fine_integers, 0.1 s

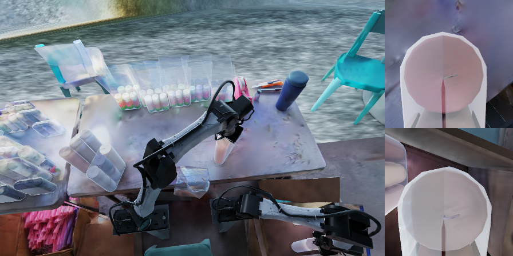R -153 -604 -244, 0 -20 -98, -100 -3 1, 47. L 266 -184 183, 24 -21 -95, -65 -76 0, 47. Camera -148 -11 941, 52 -3 -85, -10 -99 -3
-15299,-60371,-24354,21485,-20727,2111,4730,26585,-18416,18279,28016,-10443,4605,4712

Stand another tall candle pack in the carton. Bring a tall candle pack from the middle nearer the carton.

-14615,-59203,-25953,21859,-20751,2110,328,26255,-17841,17654,28113,-10480,4397,276
